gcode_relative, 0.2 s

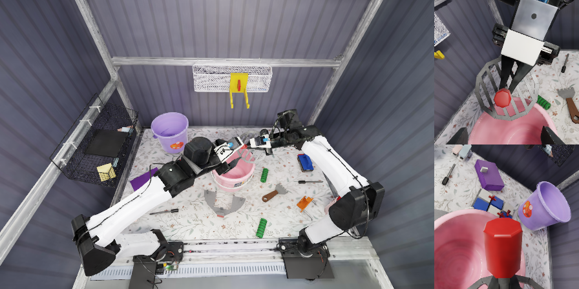R 321 -70 314, 14 88 -46, 83 15 54, 8. L 254 0 369, 60 -74 -30, -79 -50 -35, 62. Camera -141 71 878, 64 -2 -76, -2 -100 1

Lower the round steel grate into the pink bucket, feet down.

T1 G91 G1 X0.7 Y-0.3 Z0.3 A0.0 B0.0 C0.0 S0.0
T2 G91 G1 X0.0 Y0.0 Z0.0 A0.0 B0.0 C0.0 S63.0
